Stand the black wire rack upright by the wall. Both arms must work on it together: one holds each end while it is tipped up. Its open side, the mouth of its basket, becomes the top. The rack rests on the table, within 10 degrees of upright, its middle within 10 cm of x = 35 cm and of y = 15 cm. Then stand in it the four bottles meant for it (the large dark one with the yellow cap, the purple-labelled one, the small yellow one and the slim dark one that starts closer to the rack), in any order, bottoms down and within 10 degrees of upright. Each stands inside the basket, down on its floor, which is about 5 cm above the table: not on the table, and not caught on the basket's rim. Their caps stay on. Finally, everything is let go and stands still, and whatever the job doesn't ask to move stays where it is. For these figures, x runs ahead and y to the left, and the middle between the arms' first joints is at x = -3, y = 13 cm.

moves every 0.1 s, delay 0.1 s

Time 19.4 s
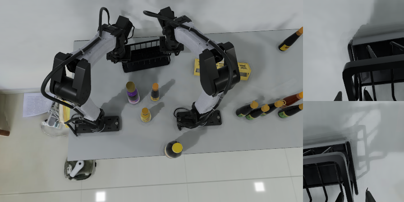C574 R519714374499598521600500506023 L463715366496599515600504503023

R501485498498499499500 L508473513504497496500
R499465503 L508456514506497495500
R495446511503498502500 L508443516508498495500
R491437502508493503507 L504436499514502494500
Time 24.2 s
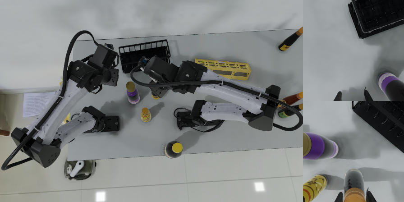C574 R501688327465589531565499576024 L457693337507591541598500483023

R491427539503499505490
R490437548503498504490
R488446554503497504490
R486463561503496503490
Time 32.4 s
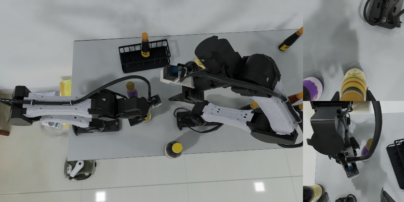C574 R513646301428570501498496600058 L493703301548586519534501406028

R512492457496477503500 L512447501
R516502462497475501500 L520431516500497494490
R519512464498472499500 L521427530500494493490
R523526467500471496500 L519432544501492494490
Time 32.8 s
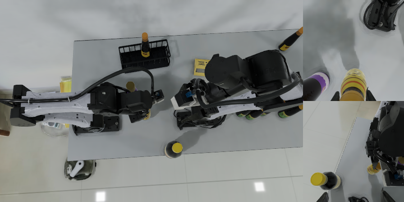C574 R519645285431567473462498592058 L495691304544588518537501407028

R525534466502467494500 L518439550501493495490
R523535471503470494500 L510447556502493496490
R520534477504476495500 L503452558502493496490
R506530482503487496500 L492461560502492496490
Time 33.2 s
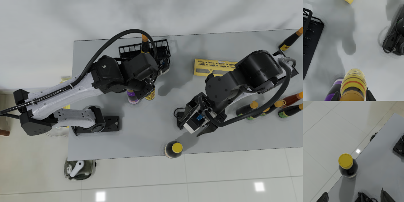C574 R528655274451571450429499570058 L498675322542587525551500414028

R494527485502498497500 L485469561502492496490
R486523489501505498500 L479478561502492497490
R486520491500506498500 L478483561502493497490
R490511496500506499500 L478487561502493497490
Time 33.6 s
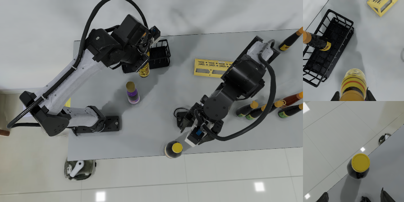C574 R529664269457573447421499562058 L491669345537587532565500424028

R494506497500504499500 L479489561503493497490
R496502498500503499500 L488492549503495496490
R496502498499503499500 L496494538504497496490
R497502498 L506497520504500496490
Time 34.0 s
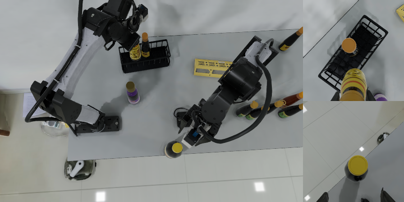C574 R527666268456573448423499564058 L483671364533588535573500432028

R497502498 L511499511504501496490
R498502499 L509498504503501497490
R498501499 L506500499
L505498498
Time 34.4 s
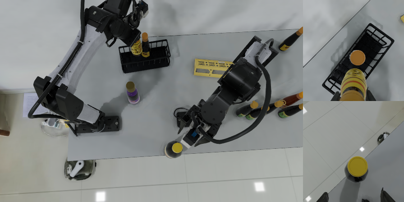C574 R527666268456573448424500565058 L484672369534586538574500432028

L505496499
L505496498
L505496499
L504496499
L503496499
